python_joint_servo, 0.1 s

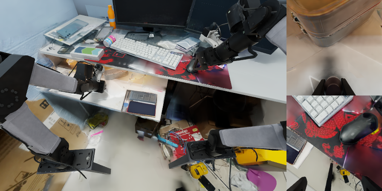R joints 1 74 83 -73 -6 -13, 286 -280 262, 42 14 -90, 28 -96 -1, 86. L joints -13 100 41 13 5 4, 395 208 36, 65 -23 -72, -34 -94 0, 26. Camera -89 14 578, 59 -7 -81, -7 -100 3
right.servo_j([0.023, 1.293, 1.447, -1.273, -0.111, -0.226])
right.gripper.move(0.086)
left.servo_j([-0.231, 1.737, 0.709, 0.229, 0.083, 0.070])
left.gripper.move(0.026)

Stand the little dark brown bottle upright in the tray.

right.gripper.move(0.087)
left.servo_j([-0.346, 1.541, 0.542, 0.358, 0.016, -0.001])
left.gripper.move(0.000)
